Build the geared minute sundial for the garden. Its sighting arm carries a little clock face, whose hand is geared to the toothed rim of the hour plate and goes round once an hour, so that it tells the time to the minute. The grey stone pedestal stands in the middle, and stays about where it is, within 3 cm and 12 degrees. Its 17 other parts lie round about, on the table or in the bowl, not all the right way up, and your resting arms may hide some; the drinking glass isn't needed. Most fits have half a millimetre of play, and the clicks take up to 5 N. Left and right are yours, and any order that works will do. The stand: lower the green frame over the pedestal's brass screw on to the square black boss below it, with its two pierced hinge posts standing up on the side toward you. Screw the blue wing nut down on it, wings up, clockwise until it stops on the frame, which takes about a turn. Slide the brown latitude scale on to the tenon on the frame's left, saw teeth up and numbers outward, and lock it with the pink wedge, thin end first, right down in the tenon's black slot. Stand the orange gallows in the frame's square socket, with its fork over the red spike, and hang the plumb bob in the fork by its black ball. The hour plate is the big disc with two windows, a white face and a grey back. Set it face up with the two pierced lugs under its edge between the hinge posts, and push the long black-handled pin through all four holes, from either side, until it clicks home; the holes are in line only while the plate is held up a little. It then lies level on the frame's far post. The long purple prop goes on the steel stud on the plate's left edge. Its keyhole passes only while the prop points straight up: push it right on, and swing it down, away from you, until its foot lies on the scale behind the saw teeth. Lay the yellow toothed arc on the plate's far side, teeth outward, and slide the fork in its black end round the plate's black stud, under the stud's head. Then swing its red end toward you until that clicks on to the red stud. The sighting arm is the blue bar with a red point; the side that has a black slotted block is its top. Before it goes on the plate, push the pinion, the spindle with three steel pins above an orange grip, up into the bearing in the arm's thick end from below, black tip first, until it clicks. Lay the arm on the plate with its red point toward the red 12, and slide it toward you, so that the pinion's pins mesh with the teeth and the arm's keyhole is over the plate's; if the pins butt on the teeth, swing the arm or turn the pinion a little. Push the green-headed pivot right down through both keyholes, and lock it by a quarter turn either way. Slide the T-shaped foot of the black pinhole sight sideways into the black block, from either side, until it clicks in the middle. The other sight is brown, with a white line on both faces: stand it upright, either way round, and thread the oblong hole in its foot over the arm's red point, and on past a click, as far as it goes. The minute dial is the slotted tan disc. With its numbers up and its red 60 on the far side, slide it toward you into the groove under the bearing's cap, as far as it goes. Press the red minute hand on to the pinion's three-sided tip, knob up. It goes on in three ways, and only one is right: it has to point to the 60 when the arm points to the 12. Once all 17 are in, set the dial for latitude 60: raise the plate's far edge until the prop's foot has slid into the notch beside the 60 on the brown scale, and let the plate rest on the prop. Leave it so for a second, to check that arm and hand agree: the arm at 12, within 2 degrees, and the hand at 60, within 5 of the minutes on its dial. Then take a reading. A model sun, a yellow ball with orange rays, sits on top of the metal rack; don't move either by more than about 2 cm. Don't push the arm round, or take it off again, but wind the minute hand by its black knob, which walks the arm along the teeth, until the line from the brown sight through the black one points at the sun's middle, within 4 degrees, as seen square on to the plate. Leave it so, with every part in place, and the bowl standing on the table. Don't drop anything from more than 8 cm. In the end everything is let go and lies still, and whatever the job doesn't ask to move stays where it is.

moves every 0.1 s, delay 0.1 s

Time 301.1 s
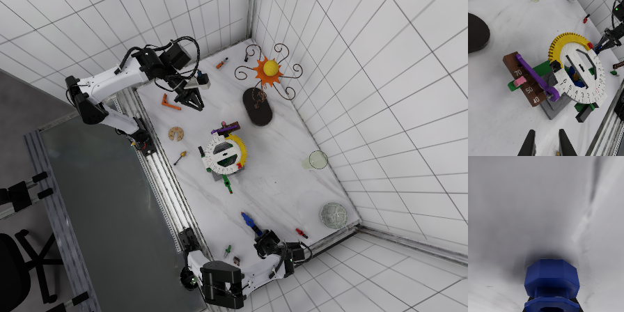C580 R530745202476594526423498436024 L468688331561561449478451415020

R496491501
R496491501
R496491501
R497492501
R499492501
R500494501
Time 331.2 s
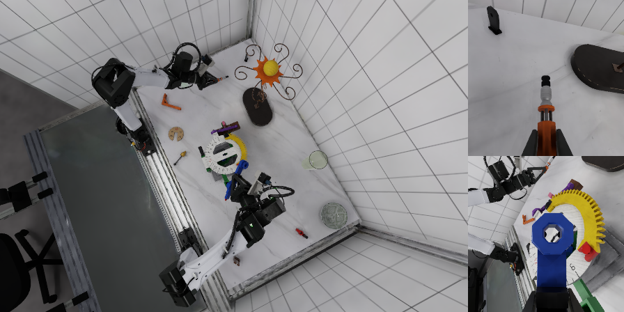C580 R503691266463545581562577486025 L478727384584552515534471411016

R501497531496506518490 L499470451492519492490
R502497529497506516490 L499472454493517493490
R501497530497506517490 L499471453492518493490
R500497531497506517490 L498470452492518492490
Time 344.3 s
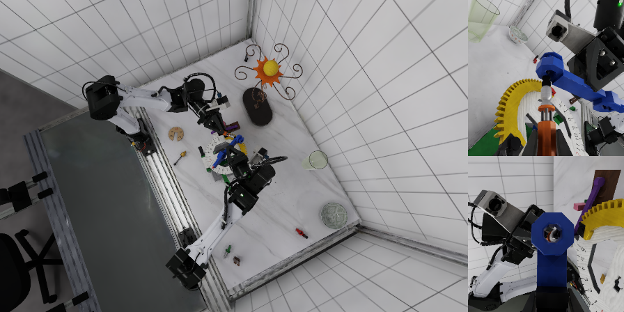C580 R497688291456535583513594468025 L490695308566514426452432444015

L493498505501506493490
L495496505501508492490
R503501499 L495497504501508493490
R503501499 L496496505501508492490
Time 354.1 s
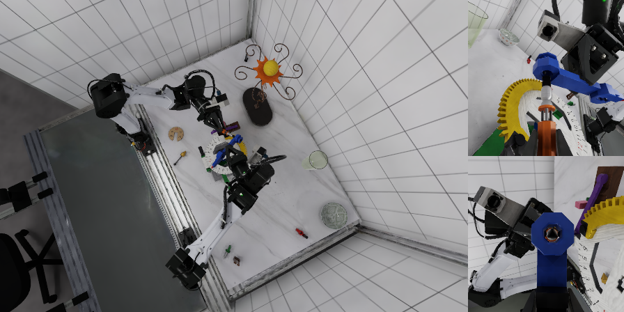C580 R496688291455535582513594468025 L489695310561509421442437448015

L502499498
L503501498
L503502497
L504502496
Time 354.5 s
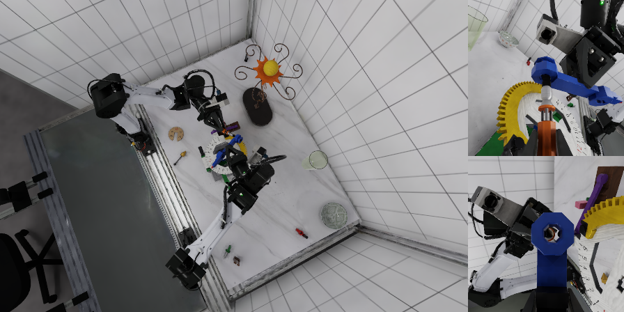C580 R496688291455535582513594468025 L490694310562508422442438448015

L504502496
L505502496
L505501496
L506501497
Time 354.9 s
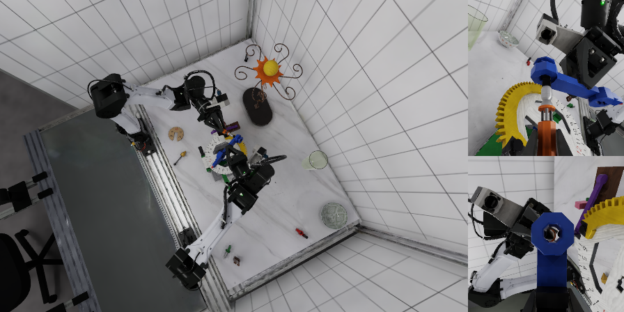C580 R496688291455535582513594468025 L490694310562508422442437448015

L508500496
L510499495
L510499495
L510498494
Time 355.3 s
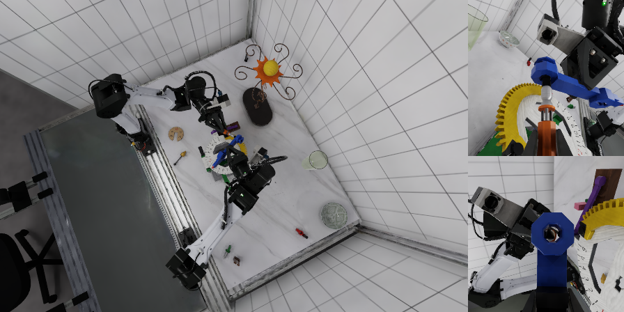C580 R497688291456534583513594468025 L492694309562508422443437448015

R498500500 L511498493
R498500500 L509498494
R495501500499499501490 L508498495
R493502500499498502490 L506497496500500498490
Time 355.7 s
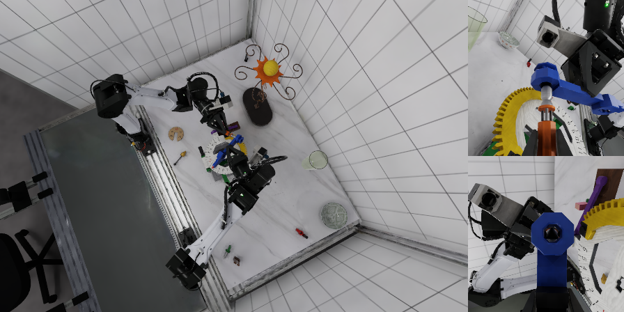C580 R496688291455534583513594468025 L493693308562508422443437448015

R492502500499498503490 L506498496
R490503499499497503490 L506497497501500497490
R488503499499496504490 L507495497501500496490
R487504499499496505490 L507495496501500496490
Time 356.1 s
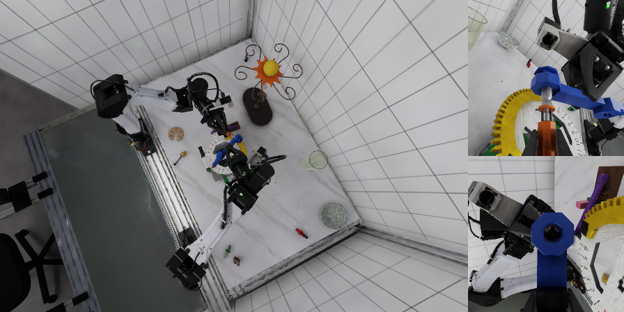C580 R496688291455534582513594468025 L494693307562509422443437447015

R484504499498495505490 L508493496502500495490
R481505499498494506490 L509492495502500495490
R480505499498493507490 L509491495502500494490
R484505498498494506490 L509493496501500495490
R489505498498496505490 L509495497501500496490
R494504497498498504490 L510496498
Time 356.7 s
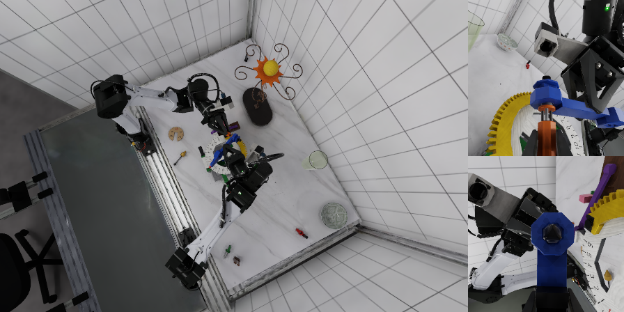C580 R493688292452534581513594468025 L494692306562508422442438448015

R496504497499498503490 L511496497501500497490
R496504497499499503490 L511496496
R497504498 L511497496500500498490
R497504498499499502490 L510498496500500499490
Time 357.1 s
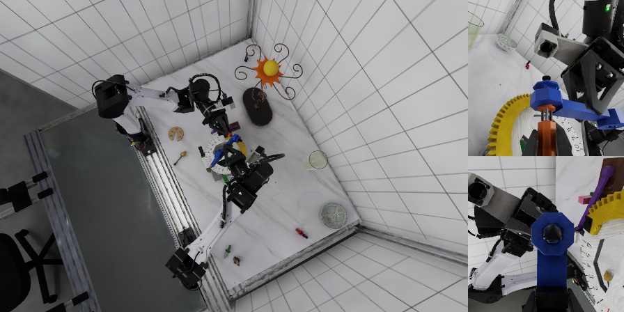C580 R494688292453533582513594469025 L496691306562508422442438447015

R498504498 L510499495
R494504498498498503490 L509498495
R490505498498497504490 L509496495
R486505499498496505490 L509495495501500497490
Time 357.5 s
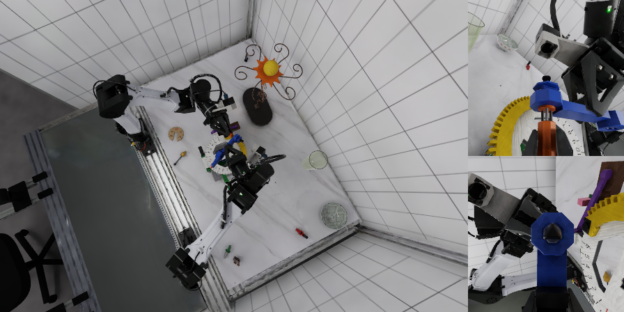C580 R495688291454534582513594469025 L497691305562509422442438447015

R486505499498496505490 L508495495501500497490
R483505499498494506490 L508493495501500495490
R480506499498493507490 L509492494501500495490
R477506498498492508490 L509490494502500494490
R474506498497491509490 L510489494502500493490
R471507498497491510490 L510488494502500492490
R468507498497490510490 L511486493502499491490
R466508498497489511490 L511485493503499491490
R463508498496488512490 L512483493503499490490
R460508497496487513490 L512482492503499489490
R500500500500500500490 L500500500500500500490
hold
R498500500
R497500501
R497500500 L501500500500500500514
R497500500 L501500500500500500510
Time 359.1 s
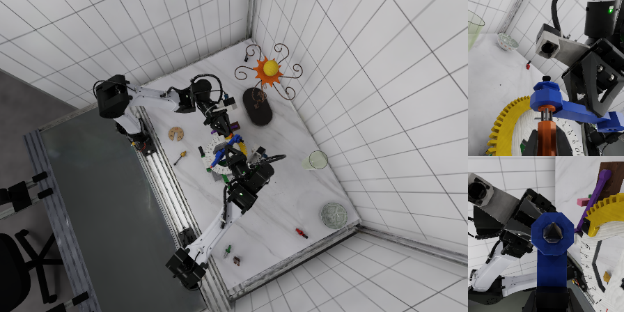C580 R495688291454534582512594468025 L497691305562509422443437448016

R497500500 L501500500500500500508
hold
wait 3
R500507494493501498490 L489504508500501501500
R499514487486503496490 L477508517500502503500
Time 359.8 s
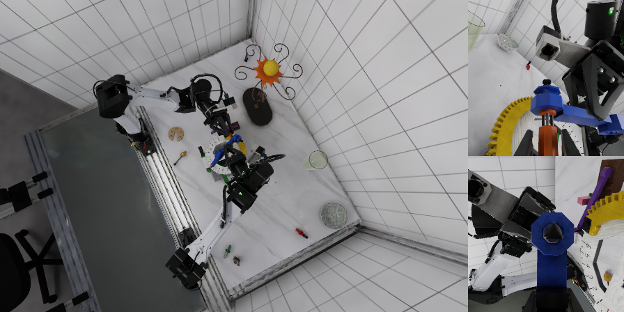C580 R494688291453535581512594467025 L497691305562509422443437448025

R500514487486503495490 L473508517500503504500
R502512485484503490490 L475509526504500503500
R505509484482504485490 L480511529508498501500
R509505485481504480490 L483518533513496502500
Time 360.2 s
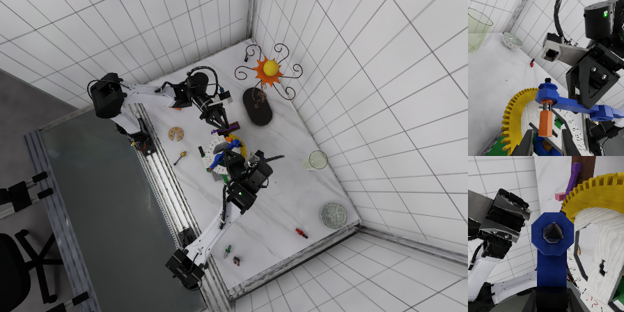C580 R495692287460552575517585450025 L491693316565514425446439442025

R512505486480505478490 L486519535517495502500
R515506487480506477490 L483519530519497502500
R517507489479506476490 L478520527519499503500
R520508492479507475490 L471519522519501504500
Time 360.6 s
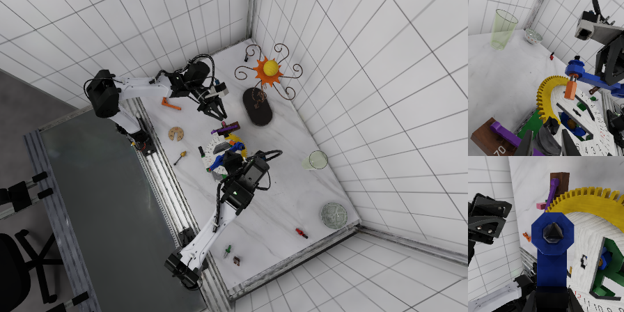C580 R497690286474569568529573438025 L489696326568526431449450430025

R522507494480508475490 L466517519518503504500
R523507495480510475490 L460514514517506505500
R525505495480511475490 L456511510516509505500
R526504498480511475490 L453505505514511505500
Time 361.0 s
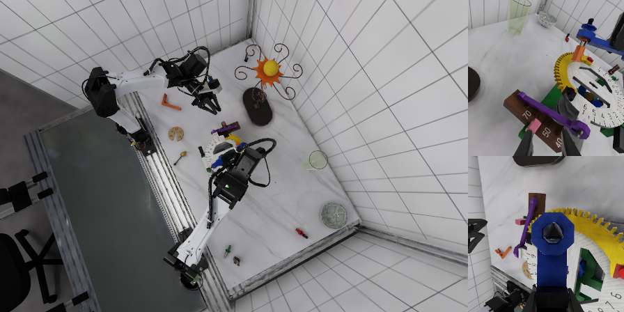C580 R501690287496583556540553425025 L481699333566540437448463423025

R526505499480512475490 L451502501512512504500
R524508499479512476490 L455498499510512503500
R522511499478513476490 L461493497508511501500
R520516502477512477490 L473493495504509500500
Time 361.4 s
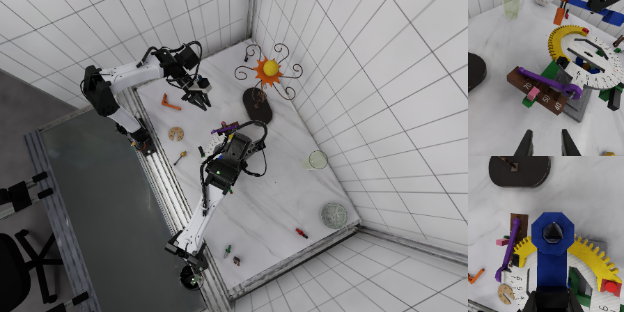C580 R505691291518589541544530416025 L471698337560550438441476423025

R519520504477512478490 L481496493501506501500
R516525501480509482490 L486499492498503502500
R513526495484508487490 L490499494497501502500
R511522489487506491490 L492499495496500502500
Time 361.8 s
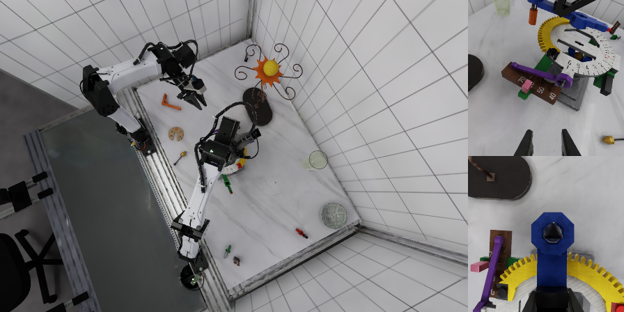C580 R506700296533591524543508410025 L468697336557552437437479425025

R510515491491505492490 L492498495496500502500
R509515494492504493490 L492499496496500502500
R507514495493504494490 L493499496496500502500
R505509497496503495490 L493498496496500502500
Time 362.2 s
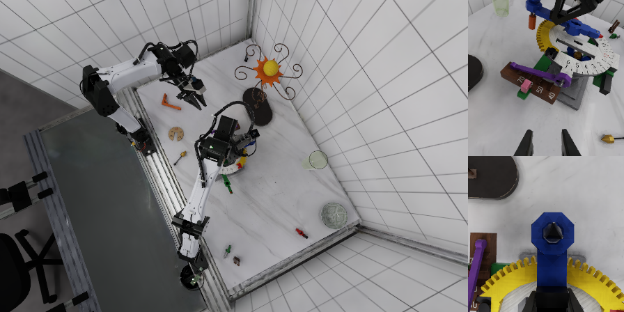C580 R507702295537591519542502409025 L468697336557552436436480426025

R503503497499503496490 L493498496496499503500
R502498498501502496490 L494499496496499503500
R501496498502502496490 L494499496496499503500
R499494498502502496490 L494498496495499502500
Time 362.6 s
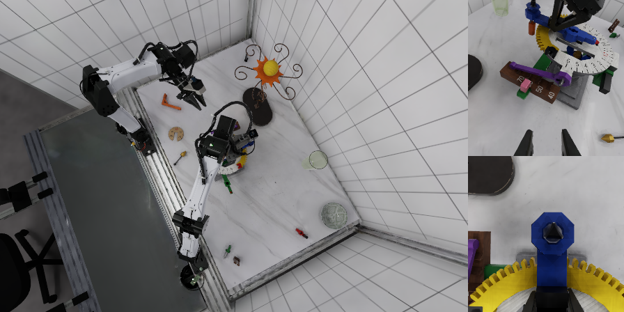C580 R506705295537591518541501409025 L468697336557552437436480426025

R499495498501502497490 L494498496495499502500
R499495497500501497490 L494498496495499502500
R500495496 L494498496495499502500
R501495496 L494498496495499502500
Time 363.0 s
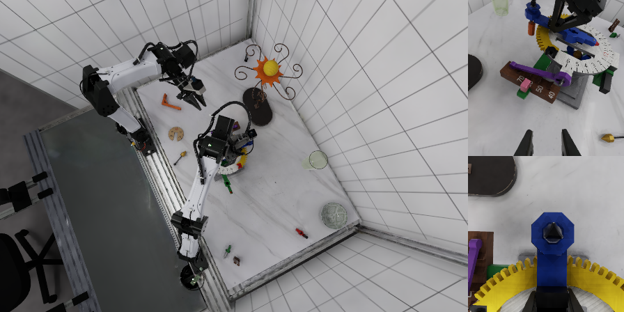C580 R505705296538591518541501409025 L468697336557552437436480426025

R502495495 L494498496495499502500
R502495495 L495498496496499502500
R502495495 L496498496496500501500
R502495495 L497498496497500501500
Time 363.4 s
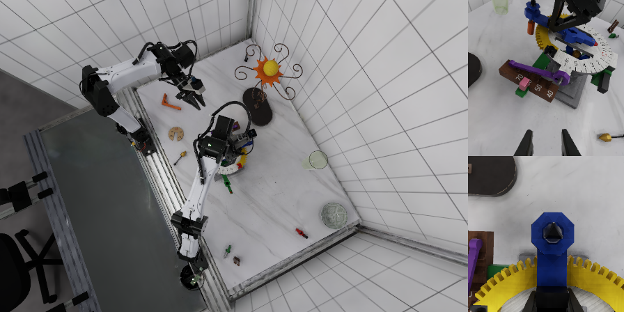C580 R505705296538591518541501409025 L467697336557553436437478426025

R502495495 L498499497497500501500
R501495496 L499499498
R502495496 L499499498
R502495496 L500499498
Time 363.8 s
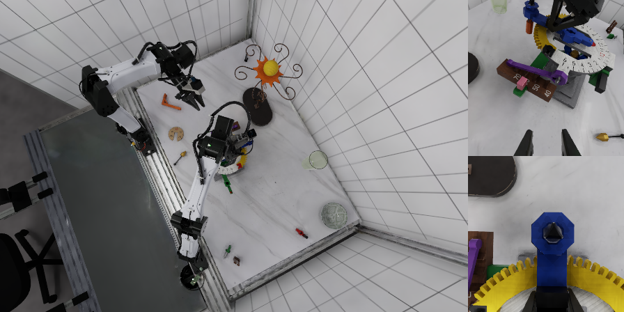C580 R505705296539590518541501409025 L466697335556553436437477426025

R502495496 L500499498
R502495496
R502495496 L500499498
R502495496 L500499498
R502495496
R502495496
R501495496
R501495497
R501495497
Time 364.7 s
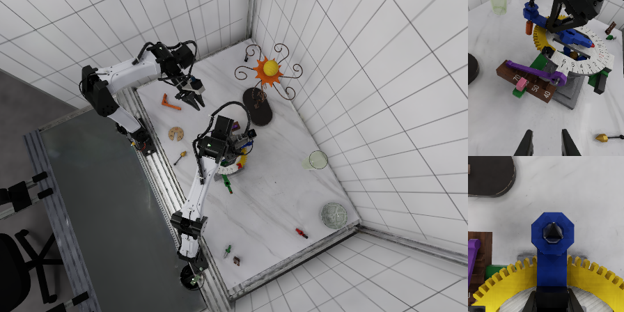C580 R505706295539590518541500409025 L466696335556552435437476426025

R501495498
R501495498
R501495497
R501495498
R501495498
R501495498
R501495498
R501495498
R502495498
R501495498
R501495498
R501495498
R501495499
R501495499
R501495499
R501495499
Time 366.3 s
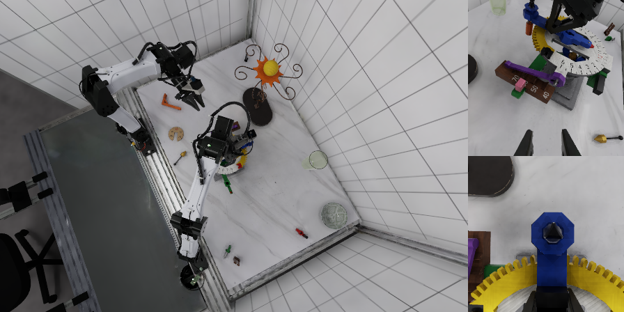C580 R505705295539590517541500409025 L466696335556551435437476426025

R501495499
R501495499
R501495499
R501495499
R501495499
R501495499
R501495499
R501495499
R501495499
R501496500
R501497500
R501498500
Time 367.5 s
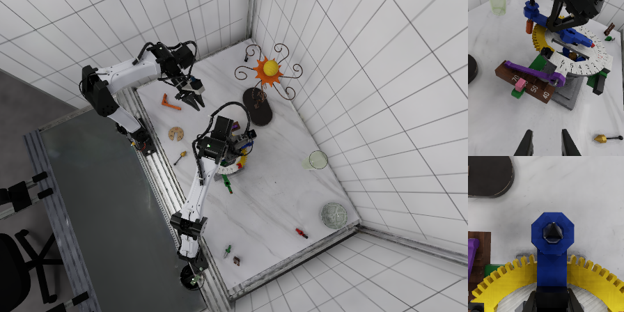C580 R506705295540590517541500409025 L466696335556551435437476426025

R501498501
R501498501
R501498501
R501498501
R500499501502500499490
R499500502
R497500501
R496500503503500498490
R496502502
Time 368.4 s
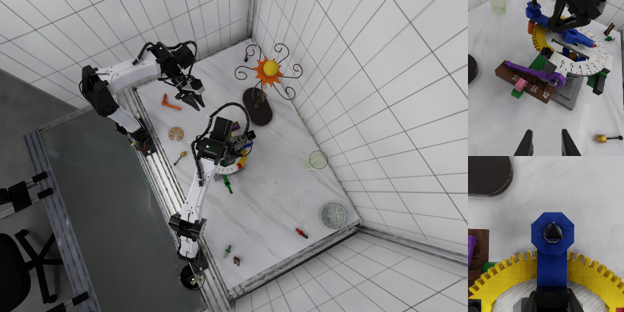C580 R504705294540590517541499409025 L466696335556551435437476426025

R497501502
R499500503
R499500503
R498501502502500500490
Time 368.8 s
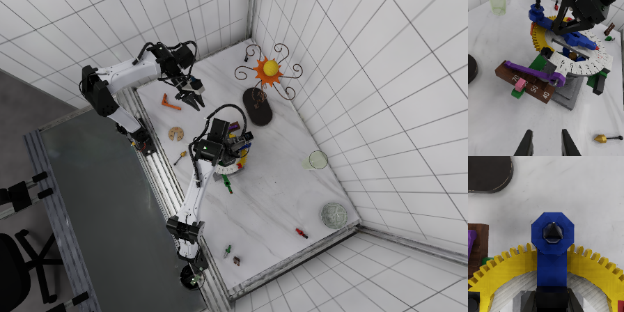C580 R503705293541590518541499409025 L466696335556551435437476426025

R497501502
R497501502
R496502500500500500490
R497502501
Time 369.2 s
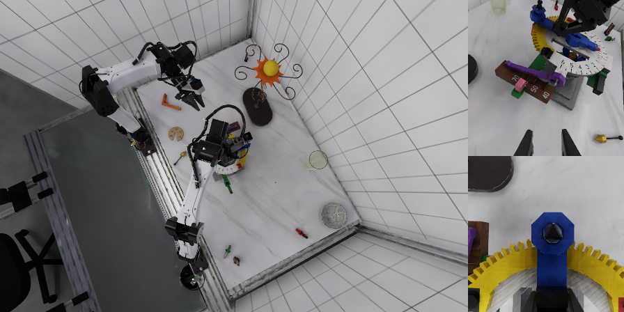C580 R502705293540590518541500409025 L466696335556551435437476426025

R498502501
hold
R500502500
hold
R500502500
R500502500
hold
hold
R500502500
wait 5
R500501500500500500526
R500501501500500500526
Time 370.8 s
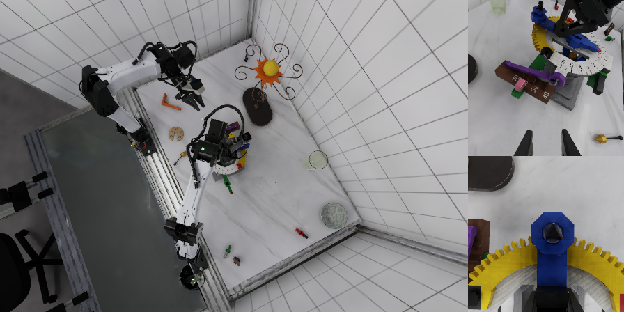C580 R502706293541590518541500409027 L466696335556551435437476426025

R500501501500500501522
hold
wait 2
R493488495499499501500
R486475488497499502500
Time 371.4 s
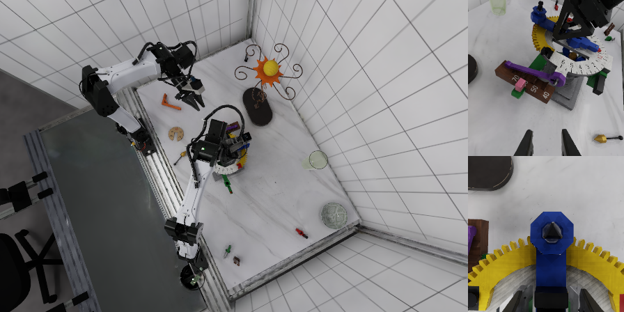C580 R501706292541590517541499409049 L466696335556551435437476426025

R484475474494495506500
R485482461492491510500
R489496459490491511500
R492504456490489511484
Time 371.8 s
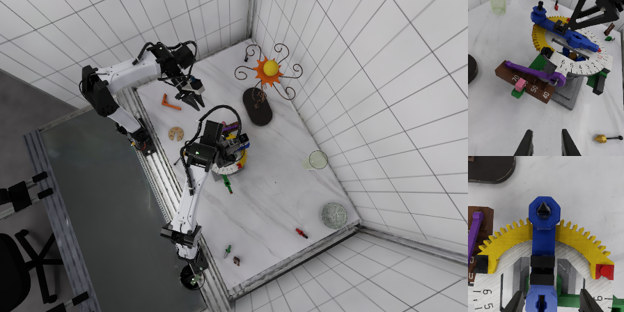C580 R498697285536592516545498411049 L466696335556551435437476426025

R493509457490488511484
R493512455490487512492
R494510457492486512500
R494510456492486512500
